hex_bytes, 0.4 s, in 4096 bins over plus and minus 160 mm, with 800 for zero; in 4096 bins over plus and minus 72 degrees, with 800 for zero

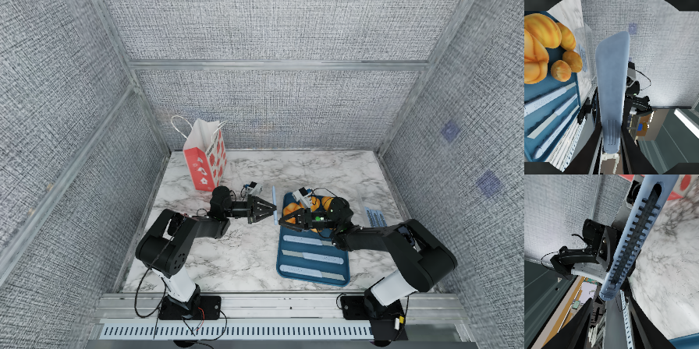R 68 690 361, -100 1 -2, 0 95 31, 46. L 35 687 405, 100 0 -2, 0 -100 1, 23. Camera 876, 0 77 63, 100 0 0

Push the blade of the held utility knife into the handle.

8128088007FD8058F182A808800804800800800FFF
